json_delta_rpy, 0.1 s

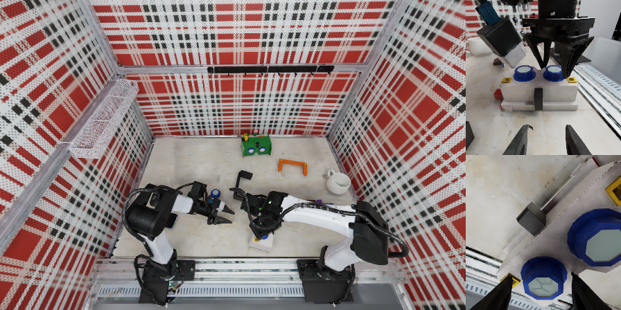R 125 -69 89, -1 1 -100, 48 -88 -1, 57. L 184 62 90, -27 -95 -13, -96 27 -1, 40. Camera -122 51 885, 63 0 -77, 0 -100 0

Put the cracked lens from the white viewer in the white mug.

{}
